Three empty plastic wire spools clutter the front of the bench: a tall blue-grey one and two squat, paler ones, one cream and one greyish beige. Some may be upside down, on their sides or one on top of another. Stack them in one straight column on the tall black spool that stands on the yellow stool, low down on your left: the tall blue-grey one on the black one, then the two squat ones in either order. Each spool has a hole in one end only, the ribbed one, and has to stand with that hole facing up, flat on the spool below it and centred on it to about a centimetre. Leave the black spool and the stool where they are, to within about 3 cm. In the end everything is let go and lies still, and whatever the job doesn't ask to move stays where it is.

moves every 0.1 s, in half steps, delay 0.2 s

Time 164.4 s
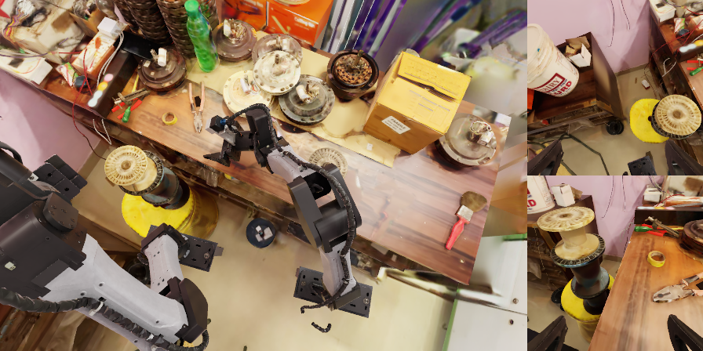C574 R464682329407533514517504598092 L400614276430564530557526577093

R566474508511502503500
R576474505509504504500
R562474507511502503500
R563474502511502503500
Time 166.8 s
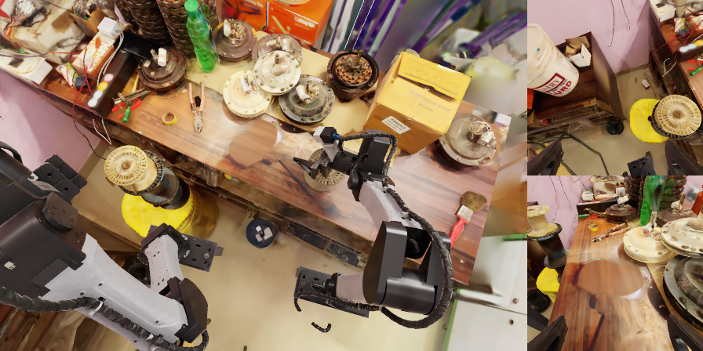C574 R533673320422532554558504581092 L400614276430564530557526578093

R552492452511508501500
R548494446511510501500
R547494442511510503500
R538496449511508503500
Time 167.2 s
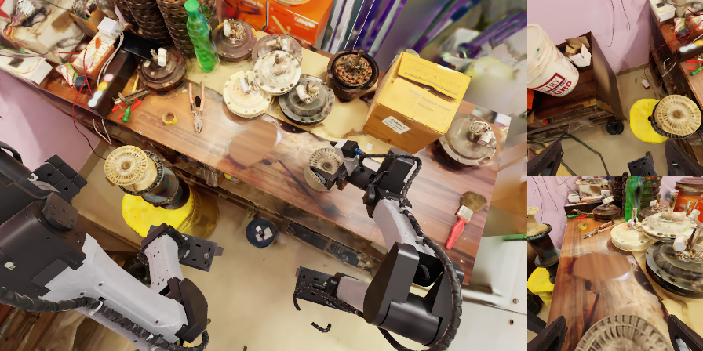C574 R543673312429530563567502575092 L400614276430564530557526578093

R536498447511510503500
R536500441511512503500
R528498449511508503500
R526500448513510503500
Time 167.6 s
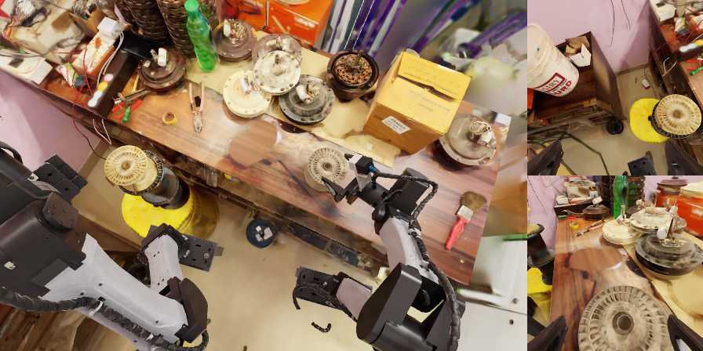C574 R551674303436529571575502566092 L400614276430564530557526578093

R524504442513512503500
R523514445511514503500
R522516457513510501500
R512526484513502501500
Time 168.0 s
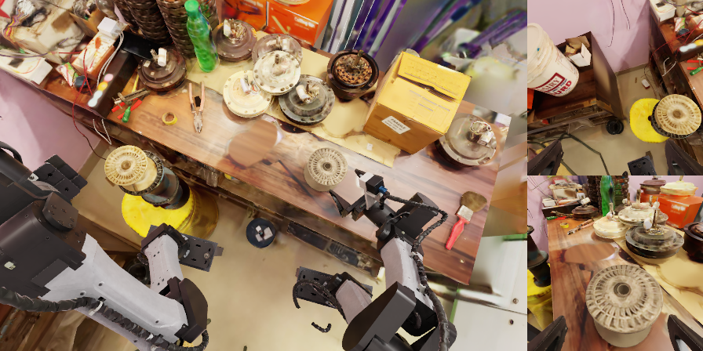C574 R557676294446527580583502556092 L400614276430564530557526578093

R512532499512496499500
R511538510512494497500
R514536513513494495500
R511532512516494492500
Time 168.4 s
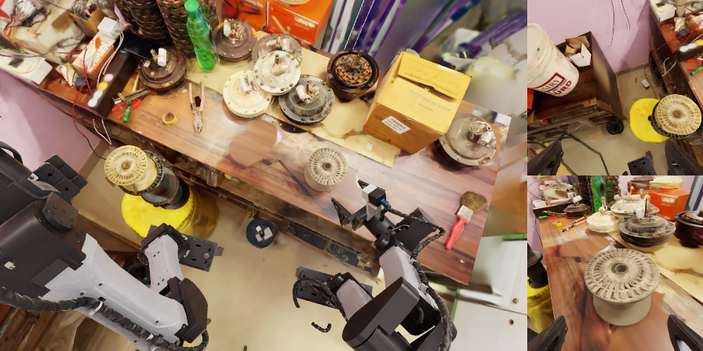C574 R559683291447527581584506553092 L400614276430564530557526578093

R509530510516494492500
R506514509516494492500
R506510507517494494500
R503508505515494494500
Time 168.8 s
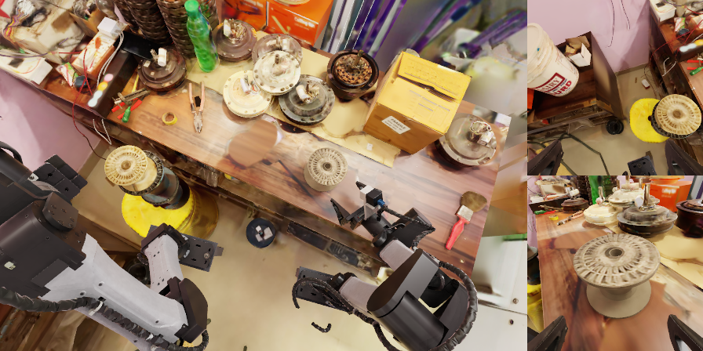C574 R560690292447527581584505553092 L400614276430564530557526578093

R501512504514494496500
R501510502512494497500
R501508502512494497500
R500510500512494497500
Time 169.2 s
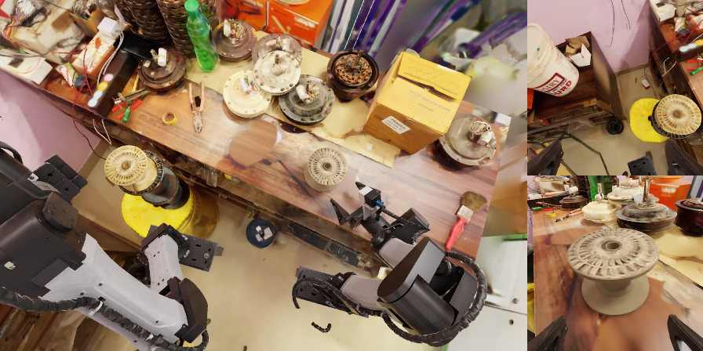C574 R561693293448526581584503554092 L400614276430564530557526578093

R498508501512494497500
R498508499510494497500
R498506499512494497500
R498502499510494499500
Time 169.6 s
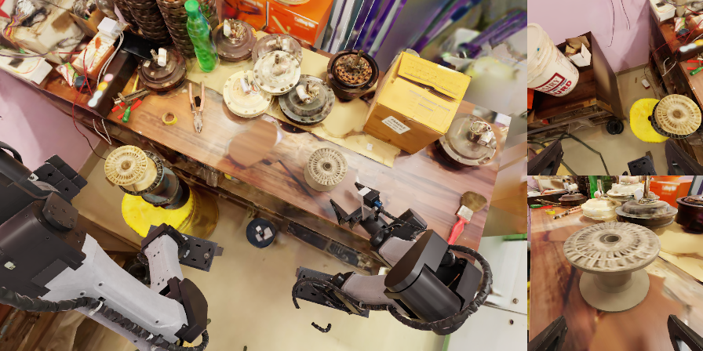C574 R561695293448526581584502554092 L400614276430564530557526578093

R498500499510494499500
R496496501510494499500
R496496501510496499500
R496496499508496500500
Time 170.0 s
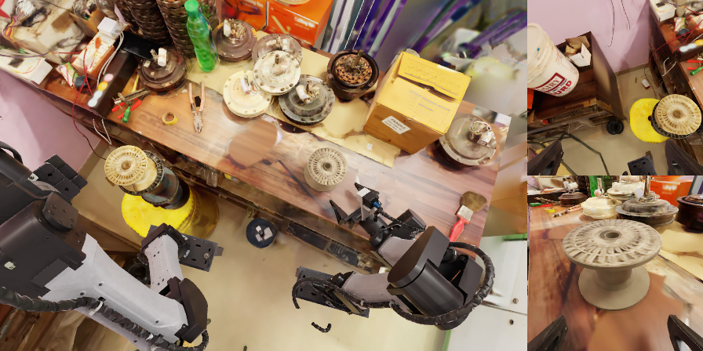C574 R561696293448526581584501554092 L400614276430564530557526578093

R496498499507494502500
R498496501507496502500
R500496500504496501500
R503496503
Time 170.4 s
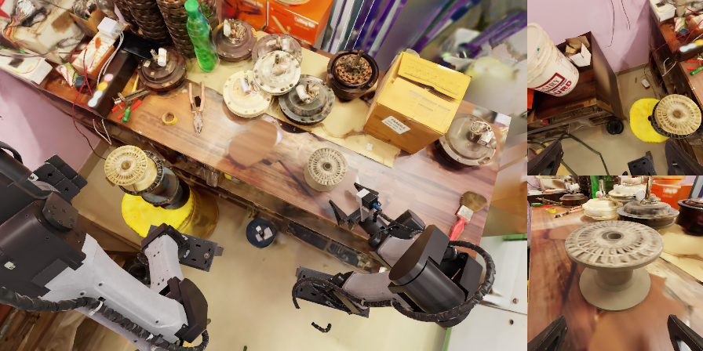C574 R560696292446524581583501555092 L400614276430564530557526578093

R503496503
hold
hold
hold
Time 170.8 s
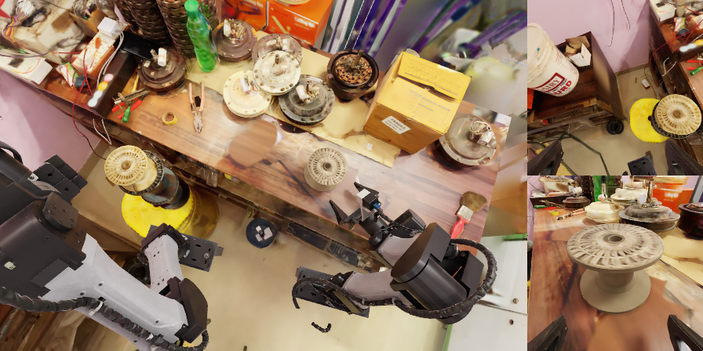C574 R560695293446522581583499556092 L400614276430564530557526578093

R498504507
R495508514
R491512523
R487514528496500499500
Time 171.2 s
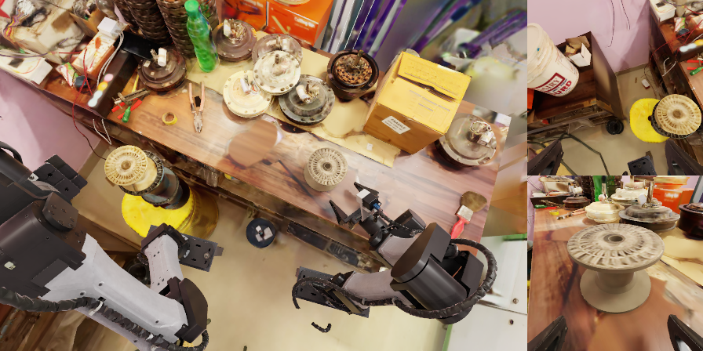C574 R561695293446522581583498556092 L400614276430564530557526578093

R483512531
R486510535497506497500
R486510535498508499500
R486506533498510501500
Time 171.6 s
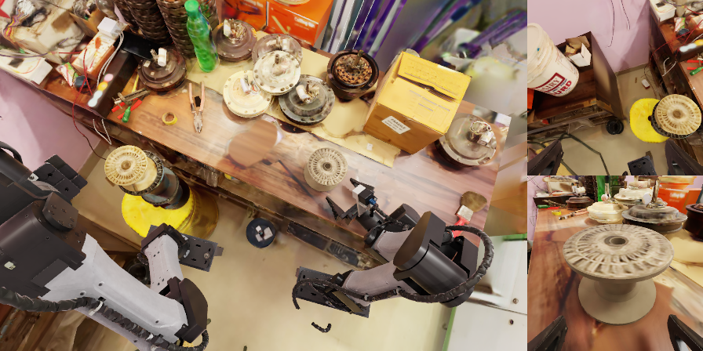C574 R557697297443522579581499559092 L400614276430564530557526578093

R485502539500510500500
R482500544502510499500
R489500536502510499500
R495498536504510499500
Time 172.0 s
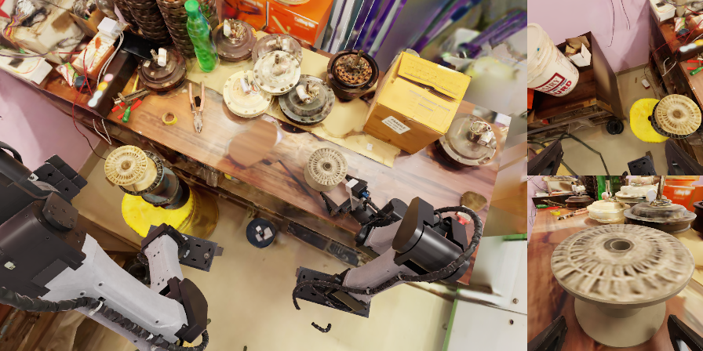C574 R553699301442522578581501559092 L400614276430564530557526578093

R499496537503512497500
R495500536501510498500
R492500533501510498500
R497502528499510498500
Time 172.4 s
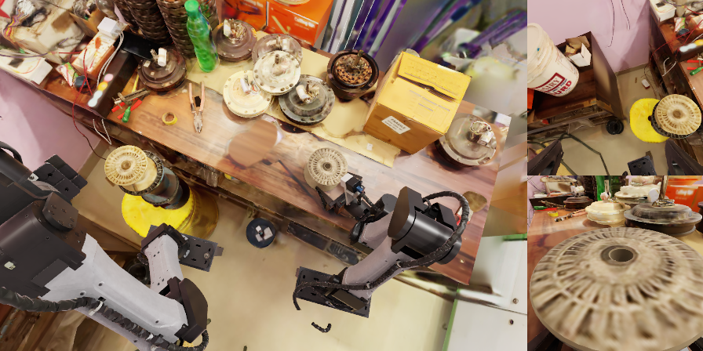C574 R550699306443522579581500559093 L400614276430564530557526578093

R502502522500510500500
R501502520500510500500
R499504521500508500500
R495504522500508500500
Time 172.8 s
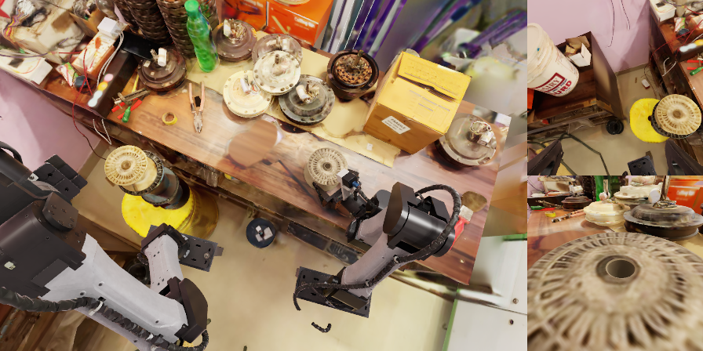C574 R549699308443522580582500558092 L400614276430564530557526578093

R497502519501508498500
R500502515501508498500
R503500512501508498500
R504500509500508500500
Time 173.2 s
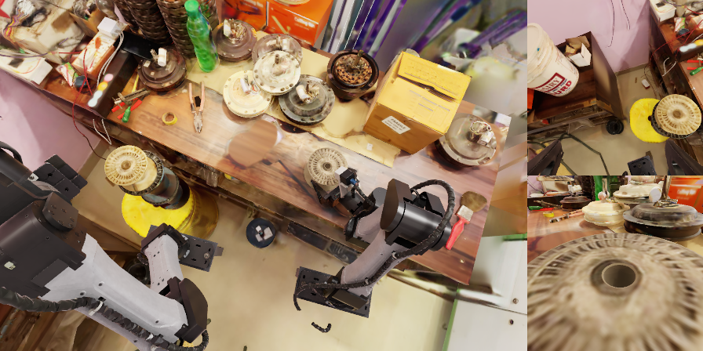C574 R548700310443522579581500558092 L400614276430564530557526578093

R504500509500508500500
R502500508500506500500
R502500506
R501500504
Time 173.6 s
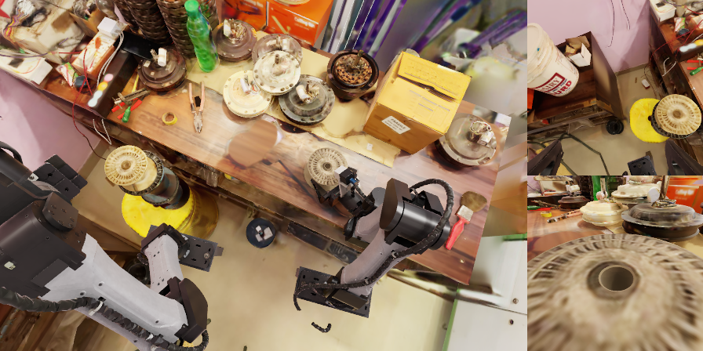C574 R548700311445522580582500557093 L400614276430564530557526578093

hold
hold
hold
R500500500500500500460
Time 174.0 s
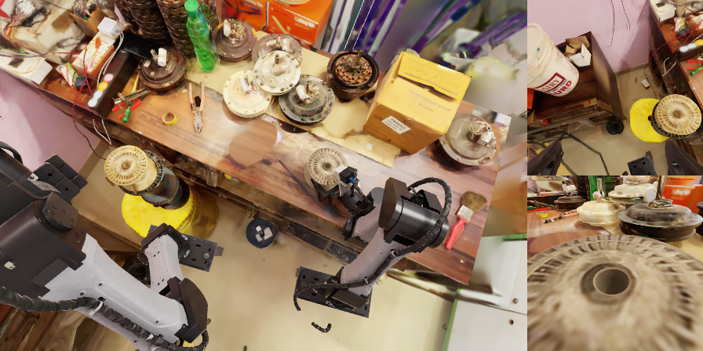C574 R549700311446522581583500555093 L400614276430564530557526578093

R499500498500500500460
R499500498500500500460
R499500498500500500460
R499502498500500500460
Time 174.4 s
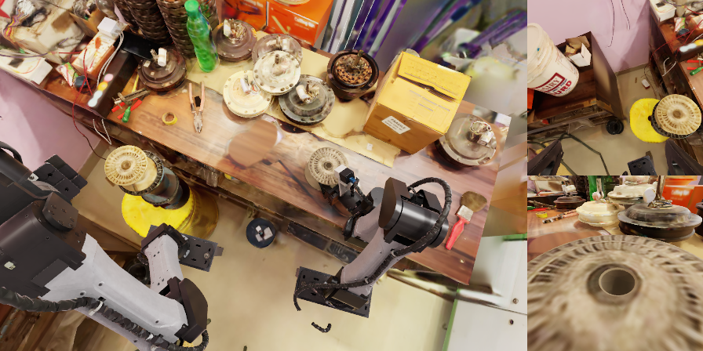C574 R549700311446522581583500555057 L400614276430564530557526578093

R499500498500500500460
hold
hold
hold
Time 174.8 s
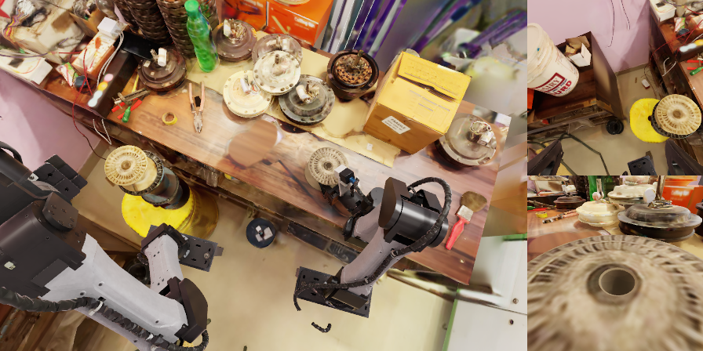C574 R549700311446522581583500555057 L400614276430564530557526578093

hold
R500496500
R500490500
R500480500
R500470500
R501462502
R501460504
R499462502
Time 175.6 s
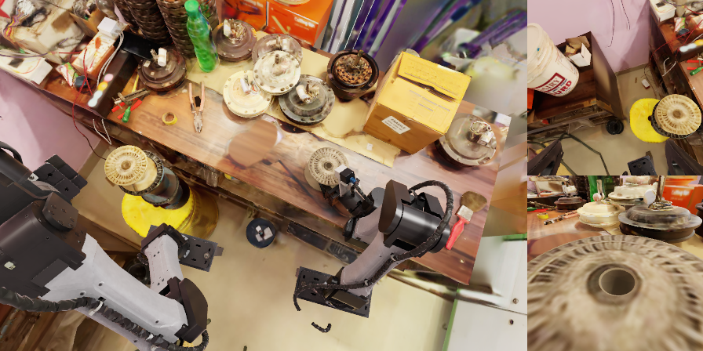C574 R548697311446522581583500555057 L400614276430564530557526578093

R497462503
R474456513502490501490
R453452525505480505490
R434450532508474506490
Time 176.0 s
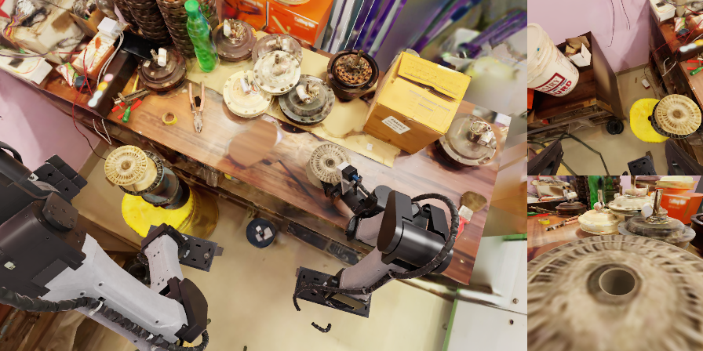C574 R548691311446521581583499556057 L400614276430564530557526578093

R428446535510472508490
R424440532512470507490
R422436526512470507490
R421432522513470509490
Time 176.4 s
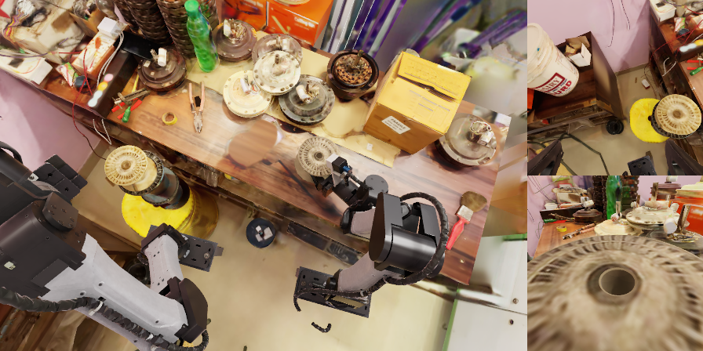C574 R536687316434518573575500567057 L400614276430564530557526578093

R420432519513470509490
R444444515512478507490
R443442513512478507490
R438440508512476507490
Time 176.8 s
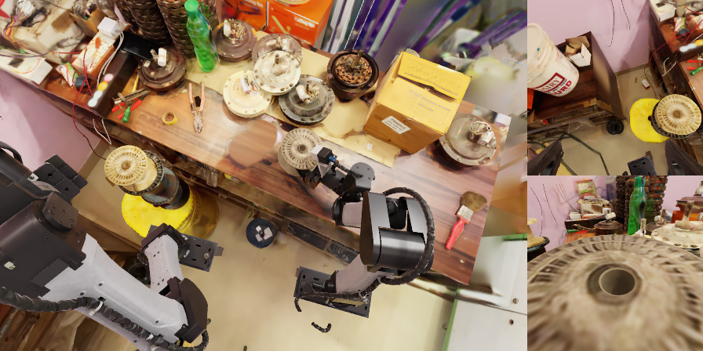C574 R524681319424513563564500577057 L400614276430564530557526578093

R422432510514472507490
R440440507514478505490
R442446515510482506490
R438450524507484504490
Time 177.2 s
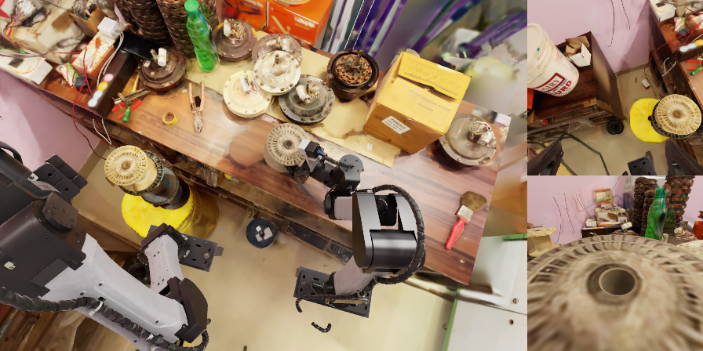C574 R513675320416508554554500584057 L400614276430564530557526578093

R435450529507486504490
R431462536502490501490
R435476544
R442486546496500499490
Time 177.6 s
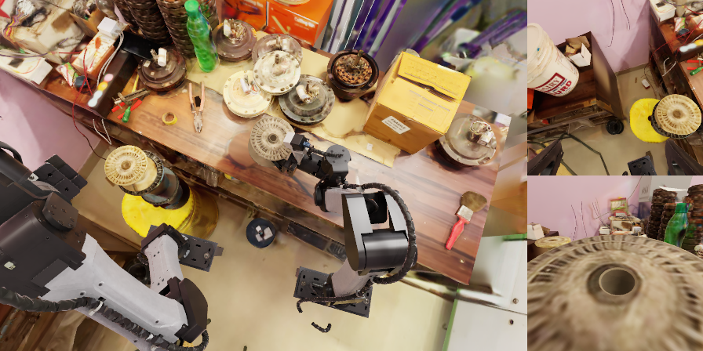C574 R503669322411505546546497589057 L400614276430564530557526578093

R437488545494502500490
R433488544493502498490
R435486544
R429484539495502497490
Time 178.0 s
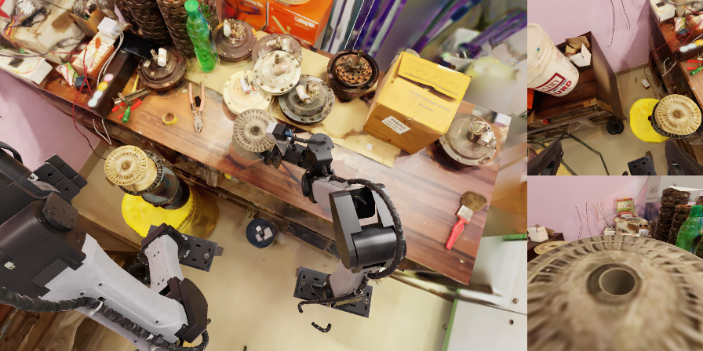C574 R491668327410507543543499590057 L400614276430564530557526578093

R429484537
R430484535495502497490
R425482530
R423480528497502497490
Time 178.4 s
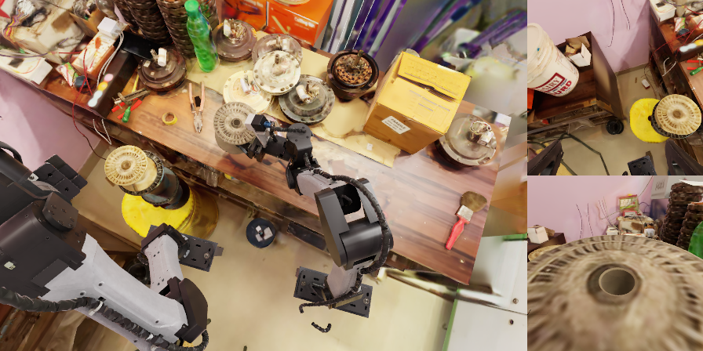C574 R479667330409509541541501591057 L400614276430564530557526578093

R424480524
R420478519497502497490
R419478515
R421476514497502497490
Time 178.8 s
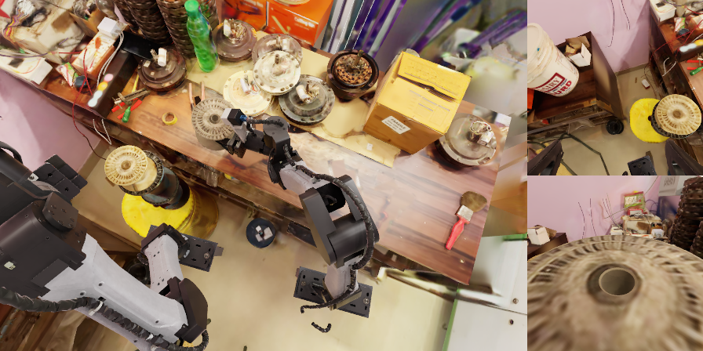C574 R465665332408511539539501592057 L400614276430564530557526578093

R420476508
R419474506499502496490
R418474503
R417472497499502496490
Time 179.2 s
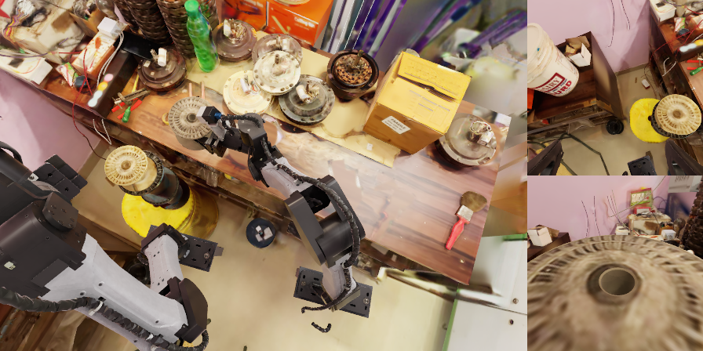C574 R452664331408514537537502593057 L400614276430564530557526578093

R417472492501502496490
R417472490501502496490
R446476499
R447476495501502498490
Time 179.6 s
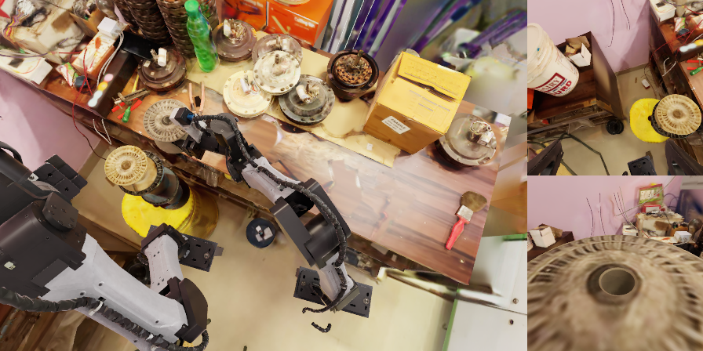C574 R437661328408517534535502594057 L400614276430564530557526578093

R444474492
R428466486504502499490
R440466484
R441466478
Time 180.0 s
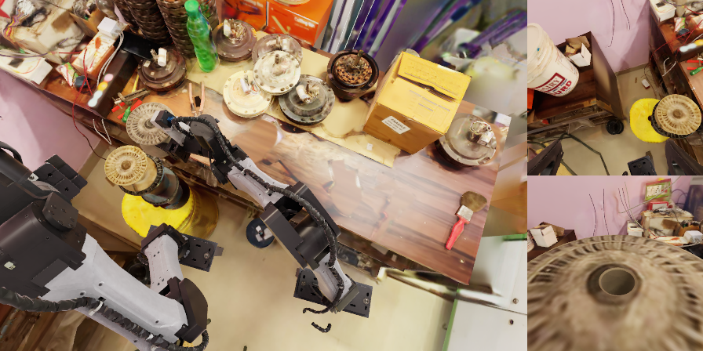C574 R428661325408520534535502594057 L400614276430564530557526578093

R441468480502502499490
R432464476
R446464481502502501490
R445466473504500499490
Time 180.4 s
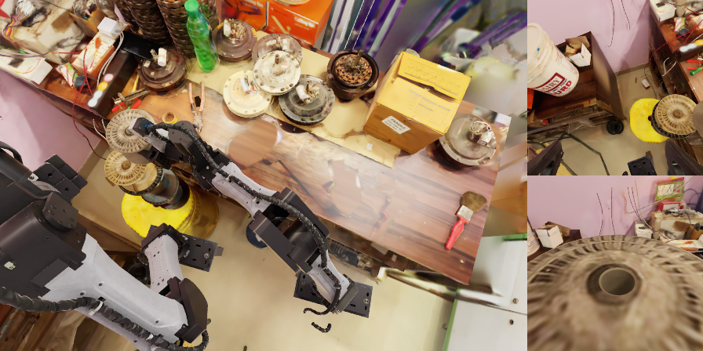C574 R418659319408521532533502594057 L400614276430564530557526578093

R444466473
R445466477
R449478472504502501490
R459492476
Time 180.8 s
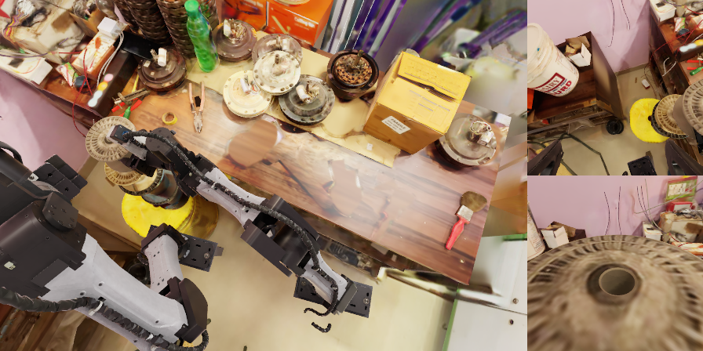C574 R409657313408523530531501595057 L400614276430564530557526578093

R476504494
R488508509503504503490
R496498516505504505490
R498490515506504507490
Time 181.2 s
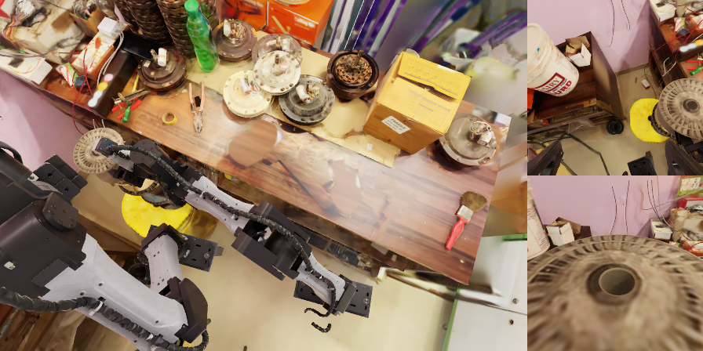C574 R404662308408526529530501595057 L400614276430564530557526578093

R497486513506504509490
R497488513506502509490
R497496513506502509490
R499500511506502509490
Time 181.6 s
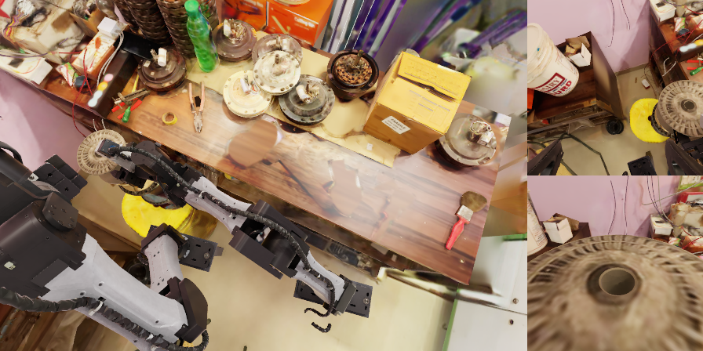C574 R404664308408526529531501595057 L400614276430564530557526578093

R499500511506502509490
R499492511506502509490
R497480511506502509490
R499474511506502509490
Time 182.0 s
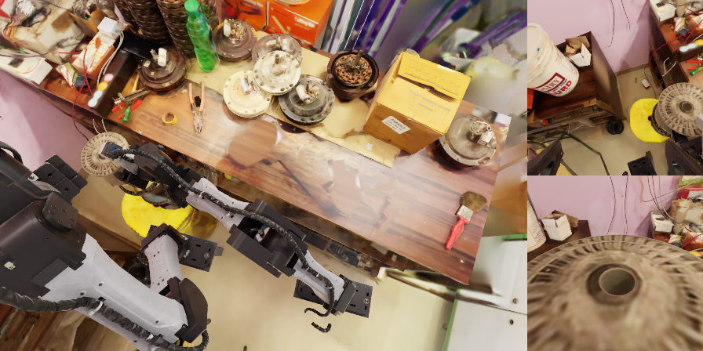C574 R404668308408527529531501595057 L400614276430564530557526578093

R499474511506502509490
R499474511506502509490
R499474511506502509490
R499476511506502509490
R498482509506502507490
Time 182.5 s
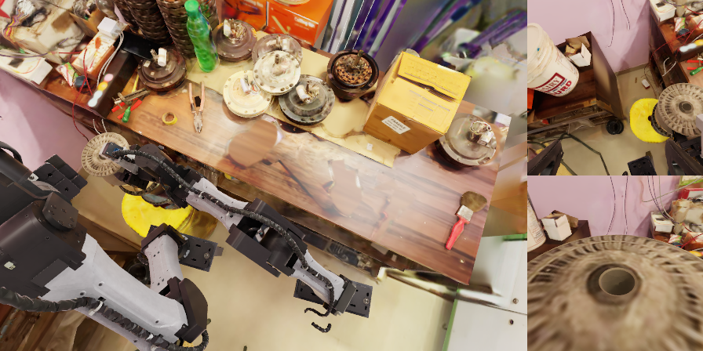C574 R404667308408526530531501595057 L400614276430564530557526578093

R500486506
R499494504
hold
hold
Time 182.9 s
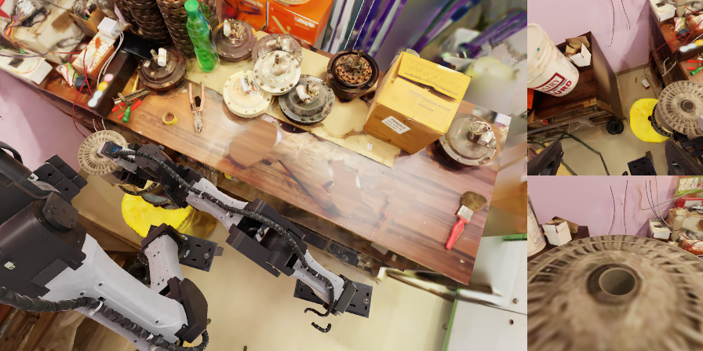C574 R403665309407522530531500595057 L400614276430564530557526578093

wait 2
R501512502
R502522506
R502522506501500502490
R502526506
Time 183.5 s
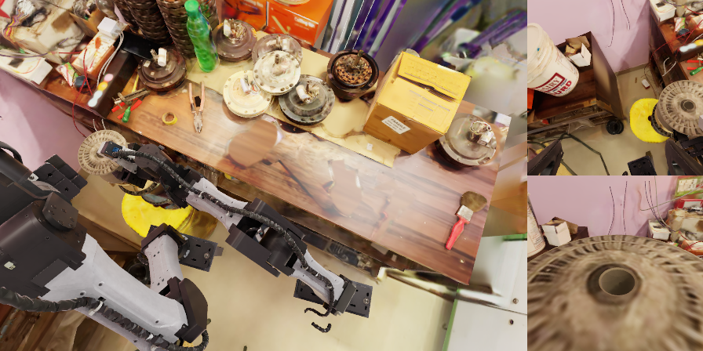C574 R403666309407522531531500595057 L400614276430564530557526578093

R503524505
R505524503
R507526502
R507524502
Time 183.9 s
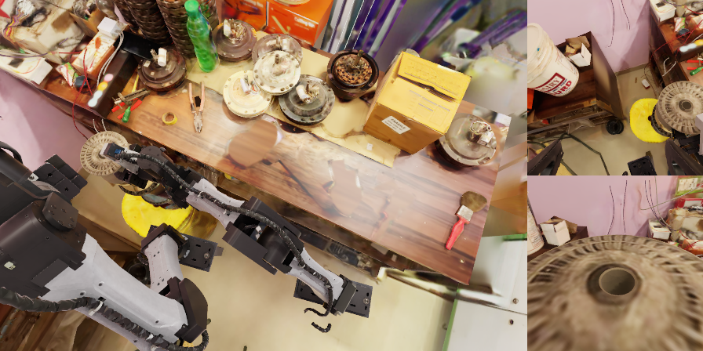C574 R402668310407521531531499595057 L400614276430564530557526578093

R507524502
R507526502
R507526502
R507522502
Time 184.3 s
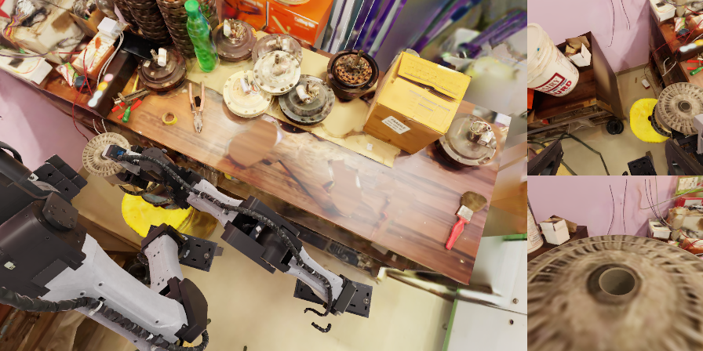C574 R402670310407520531531499595057 L400614276430564530557526578093

R509518502
R509514502
R509512502
R507512502
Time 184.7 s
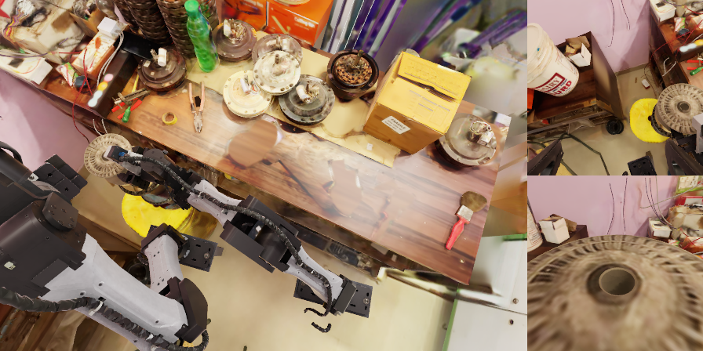C574 R402672310407520531531499595057 L400614276430564530557526578093

R507512502
R507512502
R504512501
R504512501
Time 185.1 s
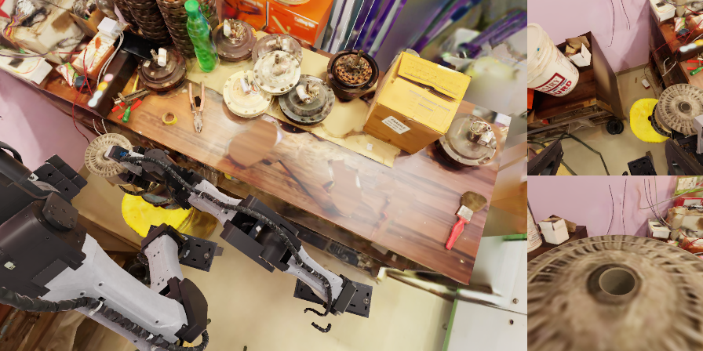C574 R403671310407519531532499595057 L400614276430564530557526578093

R504512499
R504512499
R504512499
R504510499
R502510499
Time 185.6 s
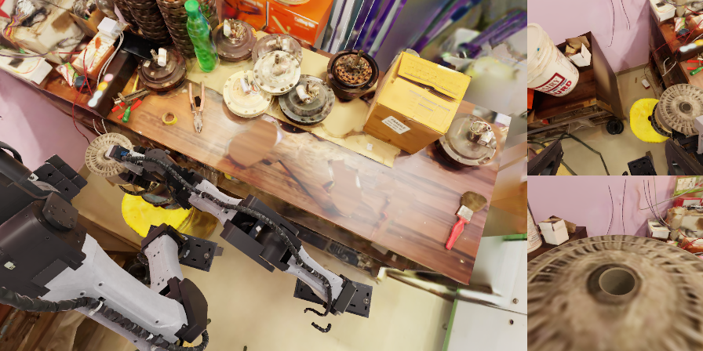C574 R403672310407519531532499595057 L400614276430564530557526578093

R502510499
R502510499
R502510499
R502510499
R502510499
R502510499497500497538
R502510499497500497538
R502506499499500498531
R496500493
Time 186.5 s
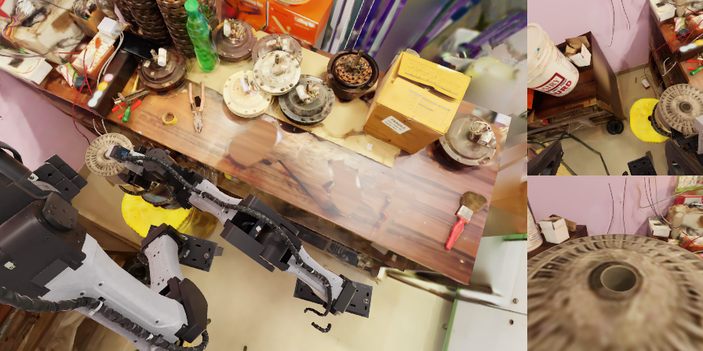C574 R404673311407521531532500595091 L400614276430564530557526578093

R496500491
R496500491
R496500493
R497500495
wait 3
R503498497
R507498496
R513496495
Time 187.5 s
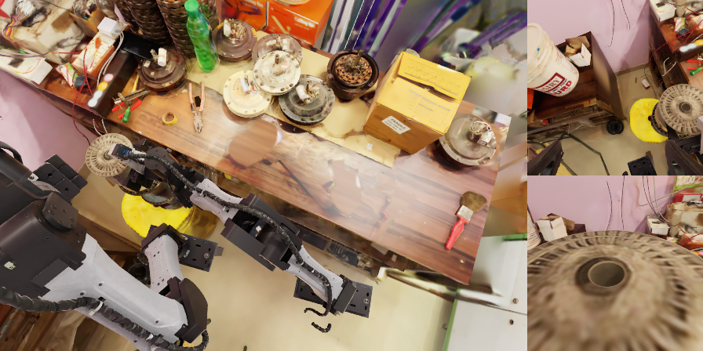C574 R404673311407521531532500595092 L400614276430564530557526578093

R517494494
R521490494
R522488496
R522484496
